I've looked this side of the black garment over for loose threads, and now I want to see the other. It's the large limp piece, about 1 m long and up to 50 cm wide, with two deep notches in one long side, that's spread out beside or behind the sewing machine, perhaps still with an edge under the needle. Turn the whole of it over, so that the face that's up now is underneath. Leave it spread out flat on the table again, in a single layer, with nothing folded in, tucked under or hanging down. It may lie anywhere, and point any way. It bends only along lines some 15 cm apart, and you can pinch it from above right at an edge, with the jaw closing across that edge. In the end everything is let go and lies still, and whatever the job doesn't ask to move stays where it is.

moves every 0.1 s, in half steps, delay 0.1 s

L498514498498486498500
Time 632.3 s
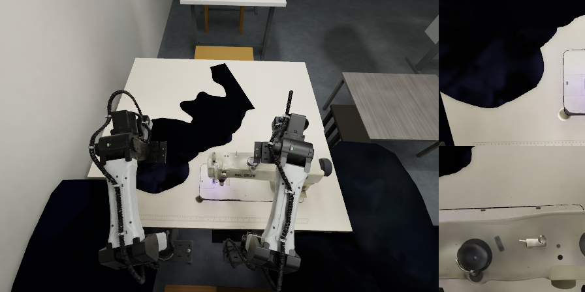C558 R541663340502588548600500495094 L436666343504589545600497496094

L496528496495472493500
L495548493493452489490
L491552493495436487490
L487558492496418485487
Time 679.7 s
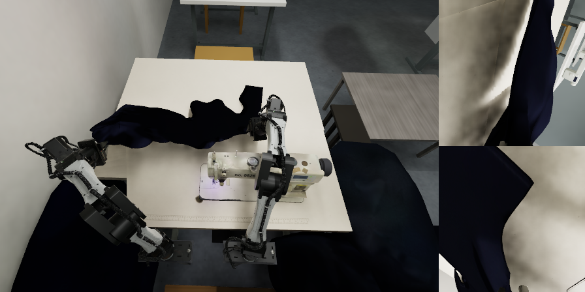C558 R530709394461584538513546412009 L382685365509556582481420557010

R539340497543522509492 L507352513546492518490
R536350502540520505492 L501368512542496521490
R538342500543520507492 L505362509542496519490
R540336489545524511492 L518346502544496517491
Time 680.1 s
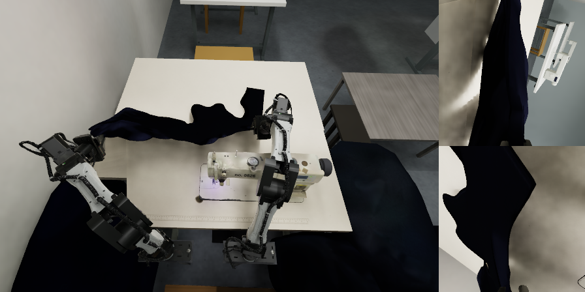C558 R533700393460579547507554416009 L383673365504547588480414547009

R540346489541522511492 L518354500542496519491
R535354496538520506492 L514372502538500521491
R537342494544522505492 L516358500542498521492
R542332483547526510492 L523340497544496521492
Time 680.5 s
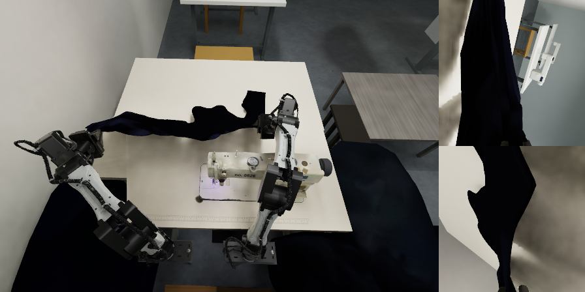C558 R536693391459573555500561420009 L385663364500539592479410539008

R537342480543522509492 L523352495540498519492
R527352489540518505492 L521372494534500520492
R526346487541518507492 L523356493538498521492
R535334478545524509492 L529328489544494523492
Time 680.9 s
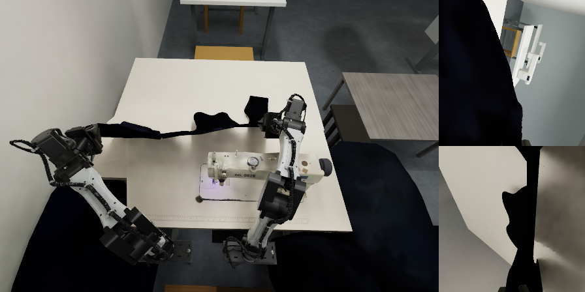C558 R539684389460566564493568427009 L387654363498532595478407531008

R533340476543522509492 L527334489541496525492
R524348481542516505492 L522354488537496525492
R523334479548516504492 L520346484539494525492
R518356482542514503492 L511372489533494524492
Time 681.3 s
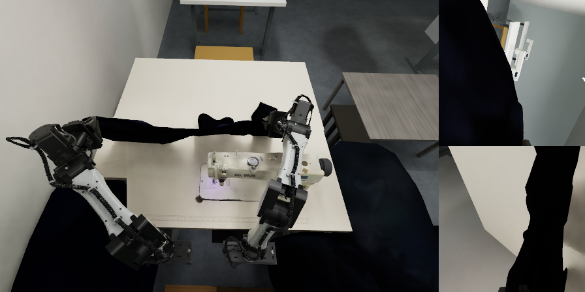C558 R542677388463560571486572432009 L391643363497525597478405523008

R526326471550518506492 L520336484541490527492
R523332475546516501492 L518350482539492529492
R519348478542514501492 L514368482535492528492
R522330470548516502492 L517346478539490529492
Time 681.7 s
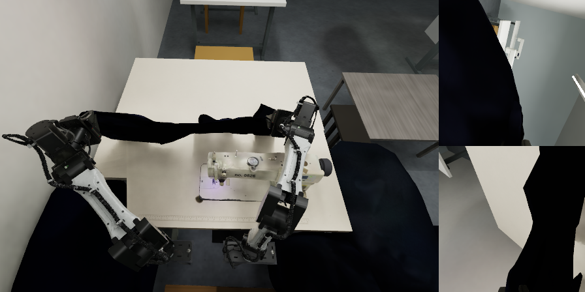C558 R545670386465554577480576438009 L393635363496519598477404518008

R517344474544514501492 L512362481535490528492
R515352474542512499492 L510372483533490528492
R522328466549516498492 L515358478535488528492
R520342468545514497492 L511372479533488526492
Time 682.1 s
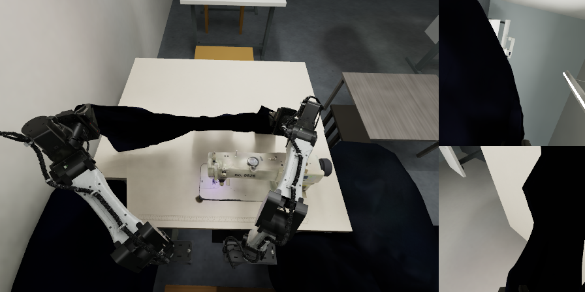C558 R546664385466548581476578443009 L395627362495514599478403512008

R516352468543514497492 L511380477531490528492
R521330462549518496492 L513364473533486526492
R518342464545516495492 L511376475531488526492
R518352466541514495492 L511382475531488526492
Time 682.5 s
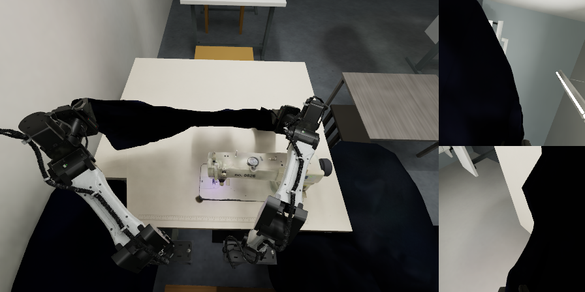C558 R547658384468543585472581449009 L396619362493509599480402507008

R523330460547518493492 L511374475531486524492
R521342462545516493492 L507388477529486524492
R518346464543516493492 L505392476529486524492
R514356465542514489492 L498416480524488521492
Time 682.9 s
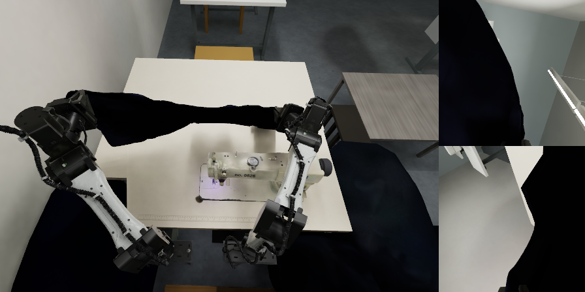C558 R549652383470538588468583454009 L399610361492503600482402502008

R521332458548518490492 L503392478528486521492
R521338458545518491492 L505392478527486523492
R519344458546516489492 L501398478527486523492
R517354462542514487492 L492424481524486521492
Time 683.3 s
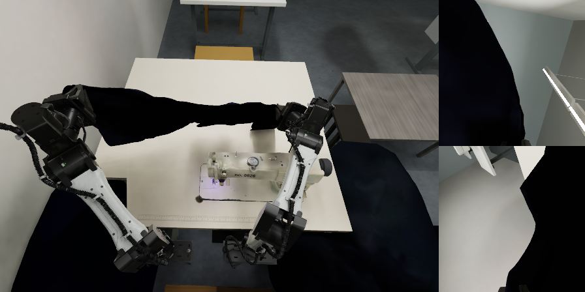C558 R549649383471534590465583457009 L401604360491500600483401499008

R514362463540512485492 L488438484522486519492
R521336456548518486492 L496404479526484521492
R521336456548518486492 L498404480526486521492
R517344458546516485492 L498410482525488523492
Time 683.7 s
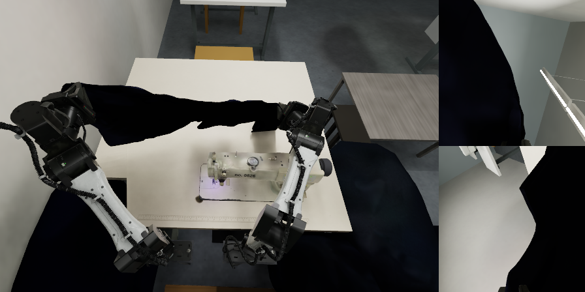C558 R550646382473531591463584460009 L401602360490499599483402497008

R517334456548518486492 L500402480526486521492
R517352462542516487492 L498416486524486519492
R514360463540516487492 L498420484522488521492
R517342456546520485492 L500412480524486519492
